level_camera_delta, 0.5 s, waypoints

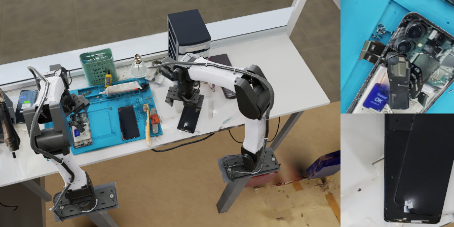R 55 1011 629, 2 100 0, 97 -2 -25, 91. L -372 1032 589, 3 100 0, 69 -2 72, 91. Camera 1106, 0 86 51, 100 0 0

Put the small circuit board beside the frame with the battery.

R524524504499506502501 L497499499500499501501
